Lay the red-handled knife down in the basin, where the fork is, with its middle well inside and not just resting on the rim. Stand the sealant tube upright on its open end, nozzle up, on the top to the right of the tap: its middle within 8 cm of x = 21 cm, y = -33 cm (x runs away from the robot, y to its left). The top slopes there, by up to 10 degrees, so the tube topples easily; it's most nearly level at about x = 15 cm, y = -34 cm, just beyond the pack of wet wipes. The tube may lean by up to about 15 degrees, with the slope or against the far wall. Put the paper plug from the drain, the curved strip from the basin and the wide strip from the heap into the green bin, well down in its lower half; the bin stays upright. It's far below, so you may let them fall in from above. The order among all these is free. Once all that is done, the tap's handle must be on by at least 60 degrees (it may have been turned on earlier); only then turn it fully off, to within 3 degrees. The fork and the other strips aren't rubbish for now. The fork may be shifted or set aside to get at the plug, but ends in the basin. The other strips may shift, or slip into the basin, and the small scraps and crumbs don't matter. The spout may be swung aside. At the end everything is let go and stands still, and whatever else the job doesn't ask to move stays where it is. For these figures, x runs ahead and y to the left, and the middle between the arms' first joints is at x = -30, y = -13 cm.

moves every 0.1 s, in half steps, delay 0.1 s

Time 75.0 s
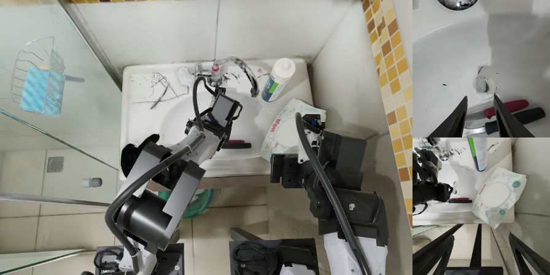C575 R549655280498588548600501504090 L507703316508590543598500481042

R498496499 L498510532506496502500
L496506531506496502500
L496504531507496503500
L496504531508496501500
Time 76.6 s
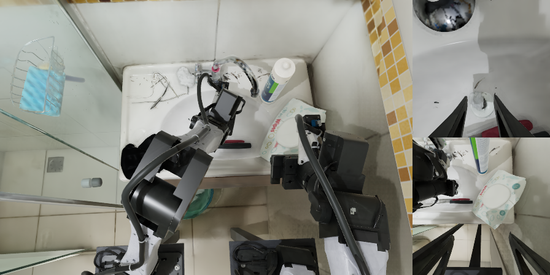C575 R549654280497587549600501505090 L509706322508588547598501482042

hold
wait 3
L493514495497500503500
L487528490493500506500
L489526491494500504500
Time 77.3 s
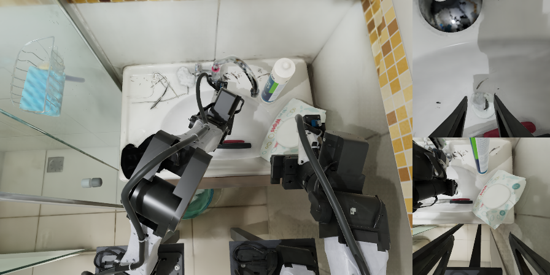C575 R549654280497587549600501505090 L508708322506589546599502483042

L489526489494502504500
L493522491494502504500
L493518491494502504500
L496518490495502502500
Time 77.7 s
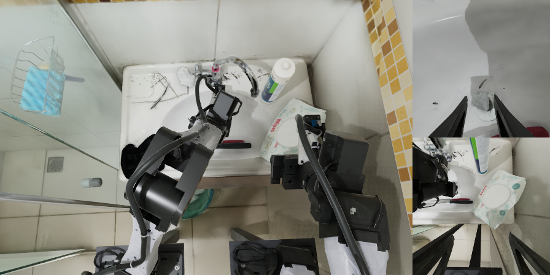C575 R549654280497587549600501505090 L506711321505590543599503483042

L497516492497502503500
L497518492
L497520492495502502500
L497518492
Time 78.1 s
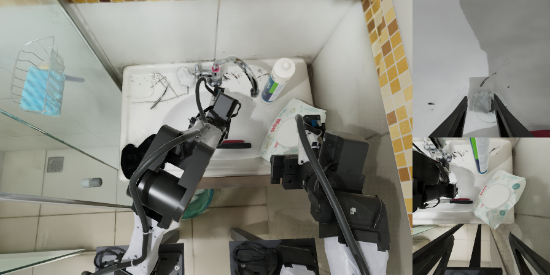C575 R549654280497587549600501505090 L506714320503591541599504483042

L497516492497502503500
L499512493
L499510493
L499510493
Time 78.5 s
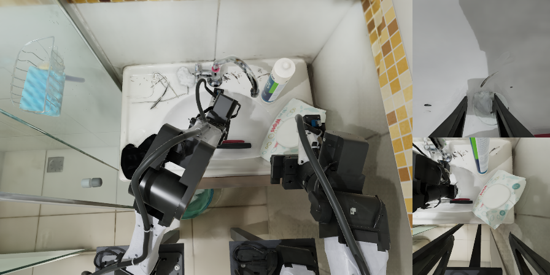C575 R549654280497587549600501505090 L505716319503591540599504483042

L499510493
L499510493
L499510493
L499510493
L499510493
L499510493
L497510492
L499508493
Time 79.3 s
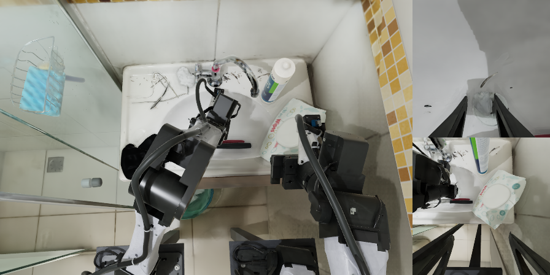C575 R549654280497587549600501505090 L505716320503591541598504483042

L497508492
L497508492
L497508492
L497508492496502500495
L497506492496500500495
L497506492497500501490
L494506493497500503490
L494506493497500503490
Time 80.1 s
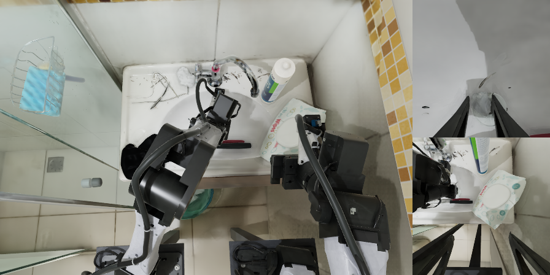C575 R549654280497587549600501505090 L506716320504591540598503482033

L494506493497500501490
L495504496499500502490
L495504496499500502490
L499484502503500499495
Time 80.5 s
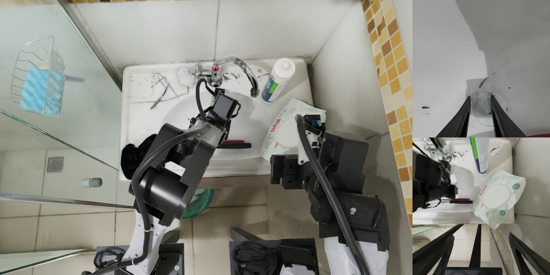C575 R549654280497587549600501505090 L506716320504591540598503482030

L502464510507500499495
L506444518510500496495
L511424526516498492505
L512424529516498492500
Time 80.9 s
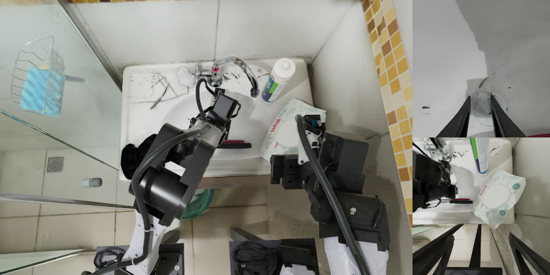C575 R549654280497587549600501505090 L505716319503592540598504482030

L514428529516500492500
L514430529517500490500
L516432528517500490500
L516432528517498490500
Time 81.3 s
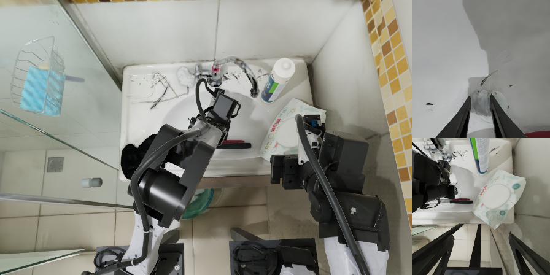C575 R549654280497587549600501505090 L505715319503592540598505482031

L518430531517498490500
L516438528515498491500
L513456521512498492500
L507476514507500494500
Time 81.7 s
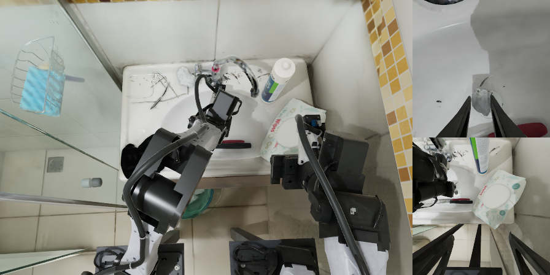C575 R549654280497587549600501505090 L506709321505589545598503482031

L504490506
hold
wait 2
L489472474495494496500
L477446445492488492500
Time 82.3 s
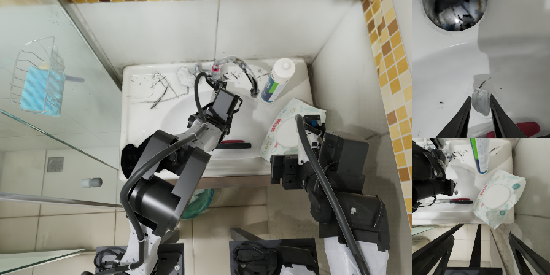C575 R549654280497587549600501505090 L507706322506588546598502482031

L468426426489484489500
L467424422489482489500
L461436410486478488500
L456446402484476487500
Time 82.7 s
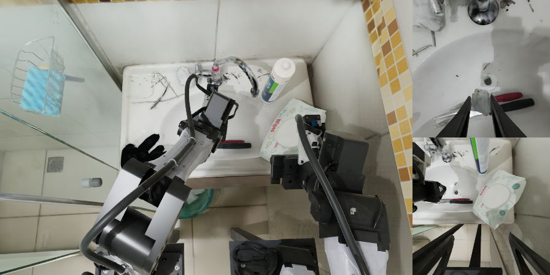C575 R549654280497587549600501505090 L502693311506590543599498490031

L456462408484476487500
L461474417484476487500
L464486420483478489500
L473496439486484492500
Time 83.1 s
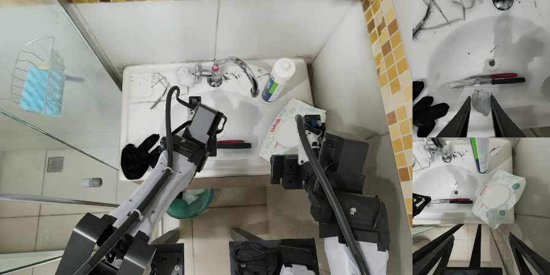C575 R549654280497587549600501505090 L494683296507592537600492502031

L472498441486484492500
L468500431484484491500
L463498418480480490500
L473498439486484492500
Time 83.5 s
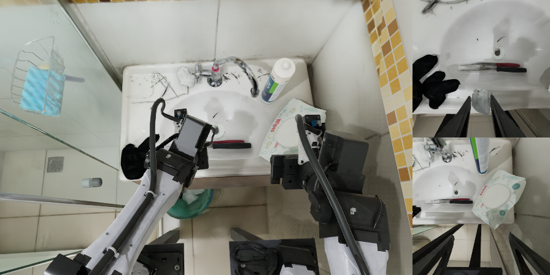C575 R549654280497587549600501505090 L489680286508594533599488511031

L475508440487484490500
L470518427482484491500
L464522414480482492500
L475516435484486491500
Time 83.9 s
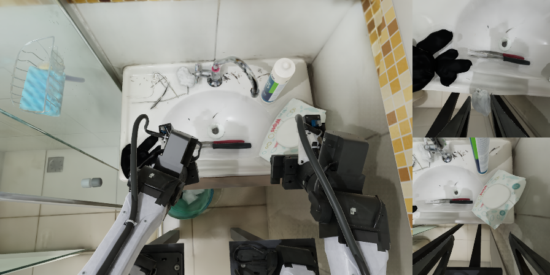C575 R549654280497587549600501505090 L483679274510596528596483523031

L482520445486488492500
L483524447485490494500
L483526447484492496500
L486522455486492497500
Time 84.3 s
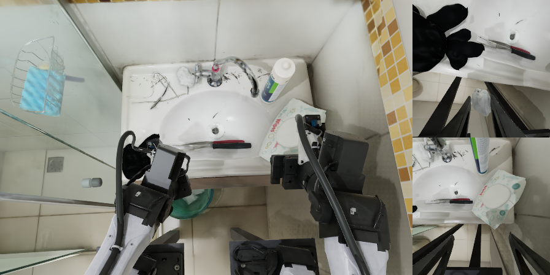C575 R549654280497587549600501505090 L479680267512596525594481529031

L487520462488494497500
L490520466488494497500
L491520468488496497500
L491520468487496499500
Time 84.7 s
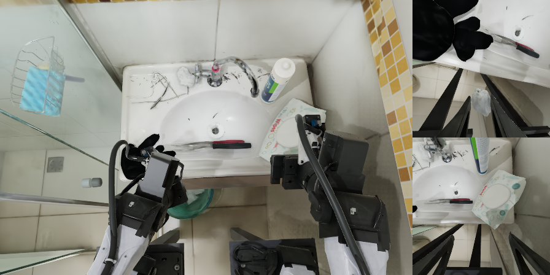C575 R549654280497587549600501505090 L478680263513596524592479532031

L491518470489496500500
L491518470489496500500
L493518475489498500500
L496518479489500500500
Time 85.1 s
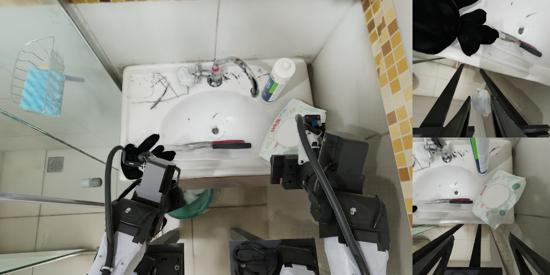C575 R549654280497587549600501505090 L477681261513596523591479534031

L498516484489500500500
L498516484491500501500
L498514484491500501500
L498514484491500501500
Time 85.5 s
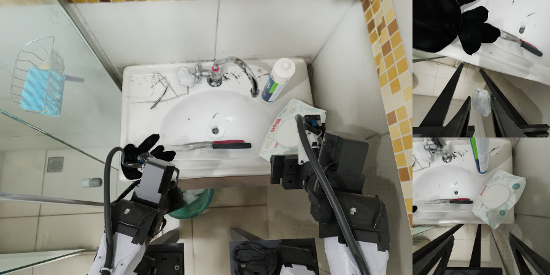C575 R549654280497587549600501505090 L477681260514596523591479535031

L498512488493500501500
L499510493
L498506495
hold
